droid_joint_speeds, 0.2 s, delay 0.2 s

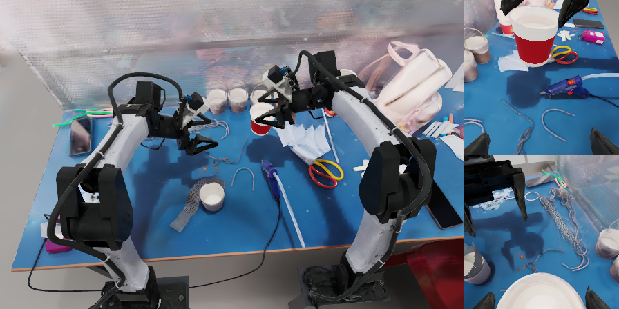R joints 6 107 94 -43 -58 -48, 424 -70 241, 20 88 -43, 97 -25 -5, 72. L joints -6 104 83 -43 61 56, 385 74 203, 12 -89 -44, -98 -18 9, 83. Camera -95 36 828, 54 -2 -84, -7 -100 -1

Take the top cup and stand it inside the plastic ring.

[0.08, 0.07, 0.11, -0.17, -0.04, -0.15, 0.23, -0.02, 0.09, 0.09, -0.06, 0.06, 0.09, 0.11]
